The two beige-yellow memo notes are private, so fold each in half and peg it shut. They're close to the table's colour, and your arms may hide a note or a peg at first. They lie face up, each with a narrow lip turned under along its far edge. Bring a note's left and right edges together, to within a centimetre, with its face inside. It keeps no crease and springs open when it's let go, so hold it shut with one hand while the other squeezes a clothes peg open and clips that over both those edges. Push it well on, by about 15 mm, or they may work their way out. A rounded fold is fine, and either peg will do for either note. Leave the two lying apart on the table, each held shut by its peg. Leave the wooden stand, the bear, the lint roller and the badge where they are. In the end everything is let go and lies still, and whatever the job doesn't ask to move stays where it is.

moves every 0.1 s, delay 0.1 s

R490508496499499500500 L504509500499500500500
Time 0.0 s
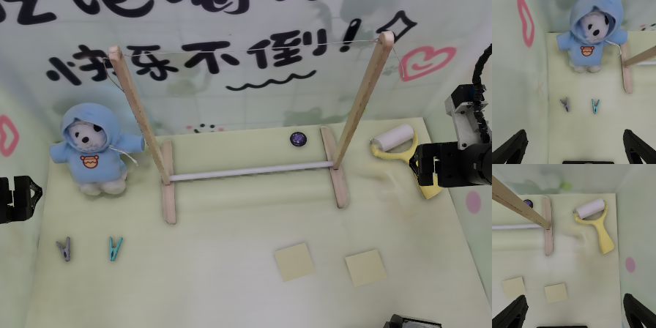C564 R580641319499588547600498506093 L402639305495588547600502507094

R481516492498499500500 L507518499497500500500
R472523487496499499500 L510527498496500500494
R468521485497500499500 L510527499497500500494
R470519486499501499500 L509524499498499501500
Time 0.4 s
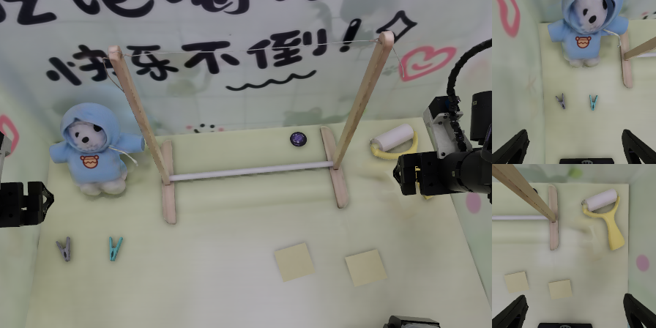C564 R573647317497591542599499511093 L404646305498591541600500504090

R473520487499502499500 L509523501499499501495
R473522488498503499500 L509524501499499501495
R474521489498503499500 L508524501498498501500
R473522489498503499500 L508524501498498501495
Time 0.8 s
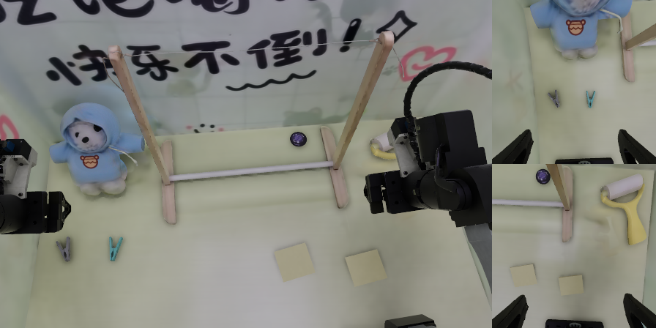C564 R562656312496593537599498515093 L408656304499593536600500502084

R474523488498504499500 L508525501498498501495
R474522488498503499500 L508526500497498501500
R474523488497503499500 L508526500497498501495
R474523489497503499500 L508526501497498501495
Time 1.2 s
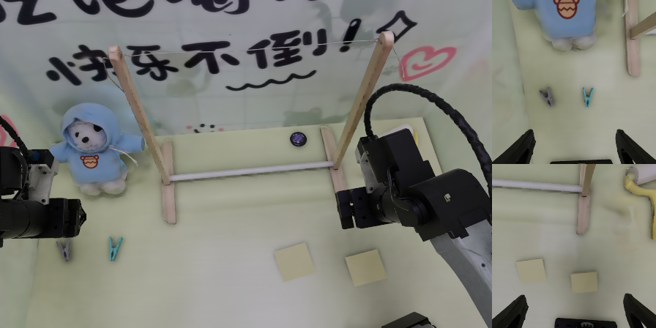C564 R552665308497595532598497517093 L412666303499595530600500501078

R474525489496503499500 L507527501496499501500
R474529490495503499500 L507528501495499501494
R474531490494502498500 L507530501494499500494
R474530490494502498500 L507532501494499500500
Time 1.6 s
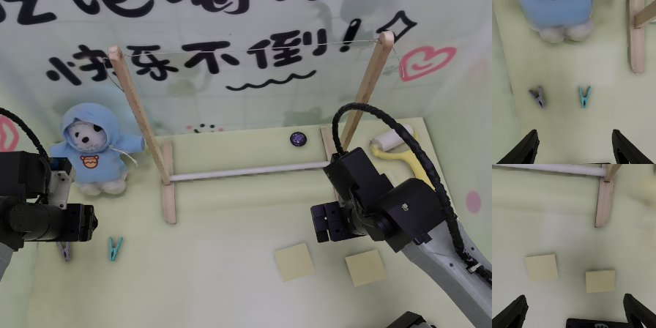C564 R542673303497596526598498519093 L415674303500597525600500500071

R474530490494501498500 L507533500493499500492
R474531489493501498500 L507532500492499501492
R475532489493500498500 L507531500492499501500
R475534488491499498500 L506532499491500501491
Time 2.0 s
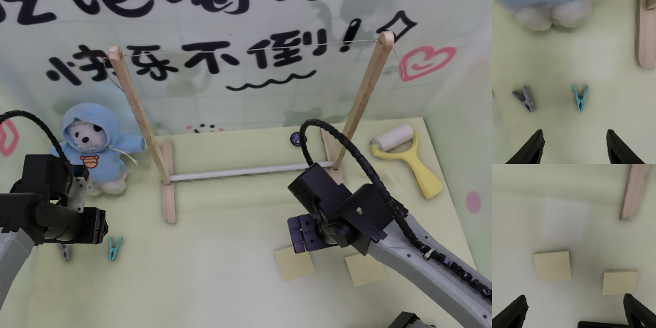C564 R533683300499598519598497522093 L418685303501599517600499499062

R477534488489498499500 L504531498490500500492
R480531489489498499500 L503528498490500500500
R485525490490499499500 L502522498492500500500
R490521490491498499500 L503518496493500500494
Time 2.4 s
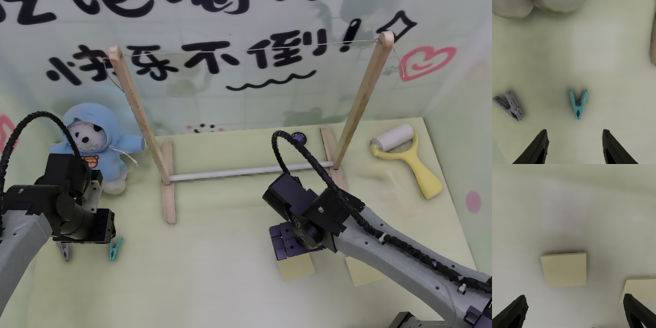C564 R526693298500599510597497525093 L419694303501600507600499498054

R493519491491498499500 L502515495493500500494
R496517491490497499500 L502515495492500500500
R498515491491497498500 L501513494493500500500
R500512492493497498500 L501511495495500500500
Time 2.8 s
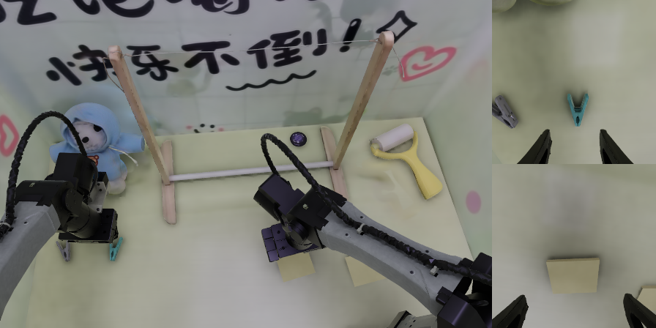C564 R523699297500600504597499526093 L420698303501600502600499498048

R501510493495498499500 L501509495497500500500
R503511494497499499500 L501511494
R504512493497499498500 L501514493496500500500
R504513493497499498500 L501514493496500500500
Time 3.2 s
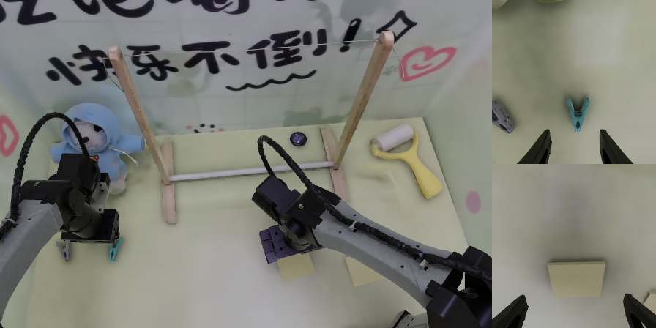C564 R522701297500600502596500527093 L420700303501600501600499498048

R503509495497499498500 L501511494497500500500
R503507495497499498500 L501507495
R504505495497499498500 L501504495
R504504494496499498500 L501504494497500500500
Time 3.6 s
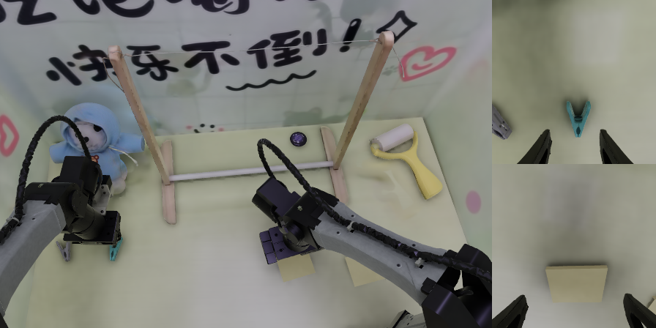C564 R522703297499600502596500527093 L420702303501600501600499498048

R505504493496499498500 L501504493497500500500
R505504493496499497500 L501504493496500500500
R505503493497499497500 L500503494497500500500
R505502494497499498500 L500502495
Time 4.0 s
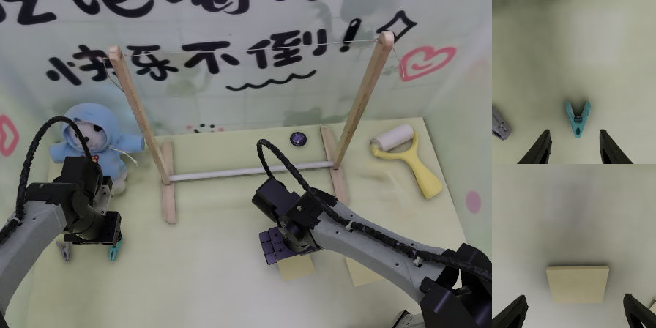C564 R522704297500600501596500527093 L420703303501600500600499497048

R504501496 L500501497
R503500497 L500500498
hold
hold
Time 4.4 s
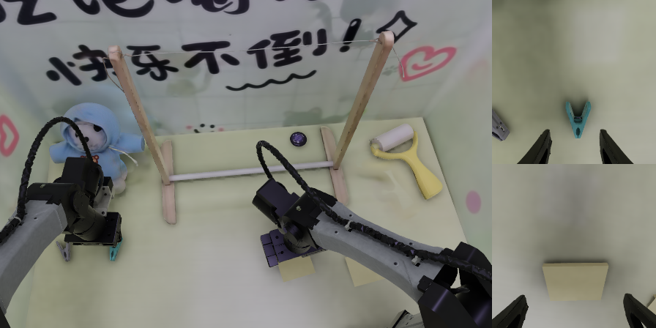C564 R523704295501600499596499528093 L420703303501600499600499497048

hold
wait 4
R500505502 L502506504
R500509503 L503511508
R499512504501501500500 L504514510
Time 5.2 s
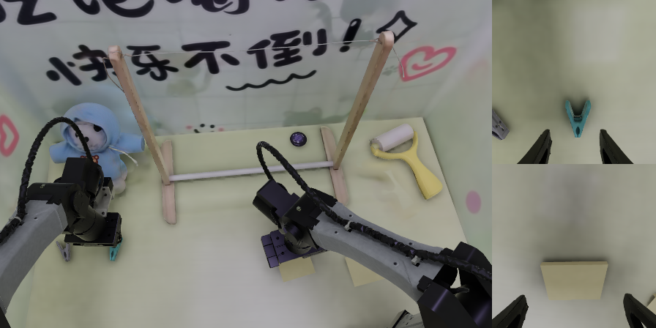C564 R524705295502600498596499529093 L420704302500600498600499498048

R498510505 L503512510
R497510506 L502510508
R497510506 L501509506
R497511505 L500511504
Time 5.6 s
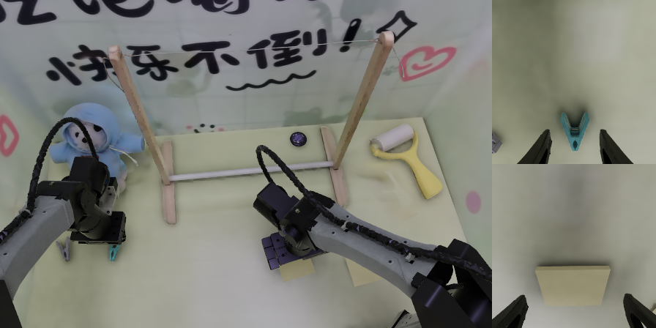C564 R524708295502600498596499529093 L421707304500600498600499497048

R497512505 L500512504
R497508505 L500509504
R496508505 L500508505
R496508504 L500508505
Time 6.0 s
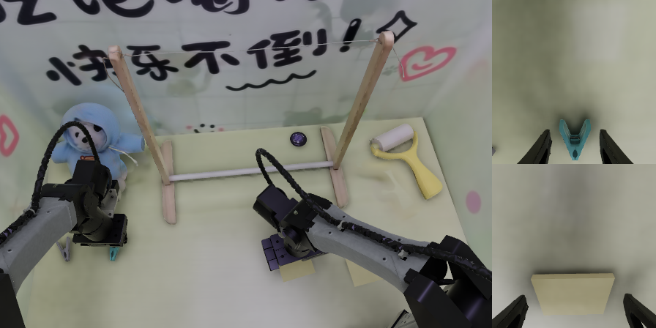C564 R524710295502600498596498529093 L421710303500600497600499498048

R496508503 L500507504
R497506503 L500506503
R497503504 L500503503
R497502504 L500502503
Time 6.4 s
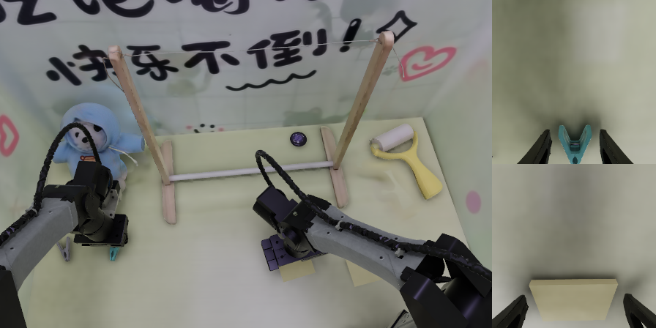C564 R524712295502600498596499529093 L421711304500600497600499498048

R497502503 L500502503
R497502503 L500502502
R498502503 L500502502
R499501502 L500502501
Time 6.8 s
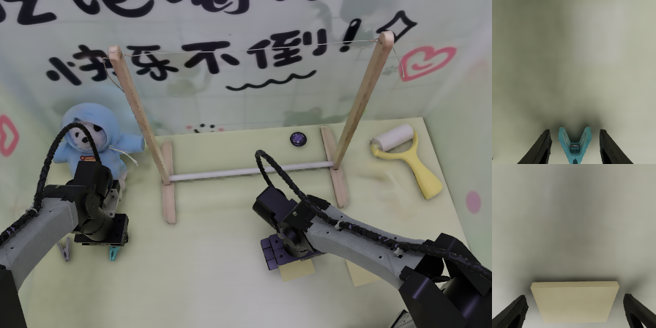C564 R523712295501600499596499528093 L421712304500600498600499498048

hold
hold
hold
hold
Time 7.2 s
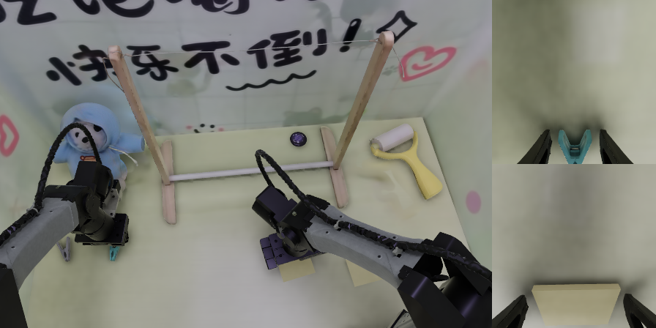C564 R523712296501600499596499528093 L421712305501600498600499498048

R500502500 L500501500
R500505500 L500502500
R500504500500499500475 L500502500500500500476
R501503500500499500475 L500501500500500500476
R501502500500499500486 L500500500500500500488
R501502499
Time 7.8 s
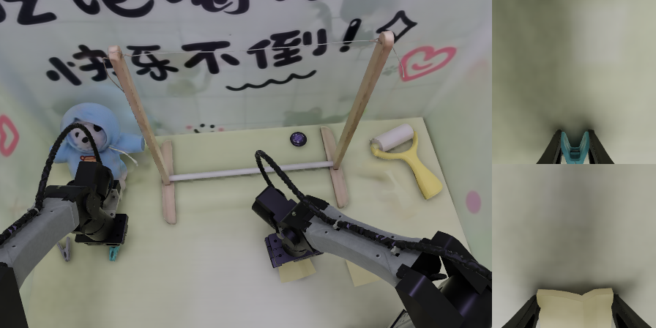C564 R523713296501600499596499528069 L421712305500600498600500498026

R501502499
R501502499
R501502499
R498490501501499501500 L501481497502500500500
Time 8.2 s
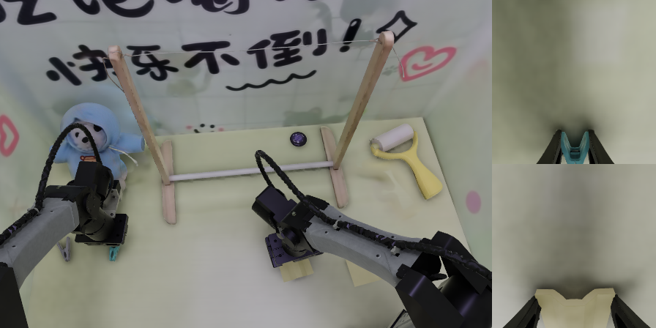C564 R523713296501600499596499528068 L421712305500600498600500498026

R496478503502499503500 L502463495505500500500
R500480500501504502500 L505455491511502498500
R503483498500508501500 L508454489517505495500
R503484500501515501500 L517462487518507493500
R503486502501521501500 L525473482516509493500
